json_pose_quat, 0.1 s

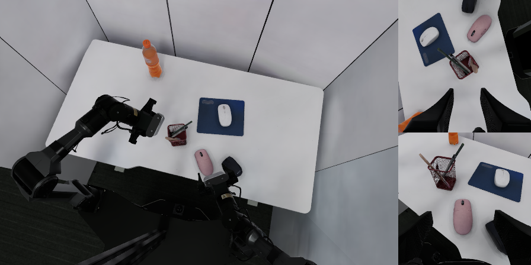R 194 -137 157, 68 46 -57, 57 -82 2, 89. L 291 102 245, 15 -38 -91, -94 22 -24, 39. Camera 51 -123 1105, 28 7 -96, 24 -97 0
{"right": {"position": [0.194, -0.137, 0.157], "rotation": [0.130, -0.845, -0.271, -0.443], "gripper": 0.089}, "left": {"position": [0.291, 0.102, 0.245], "rotation": [0.056, 0.592, -0.779, 0.199], "gripper": 0.039}}

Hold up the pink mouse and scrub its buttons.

{"done": true}
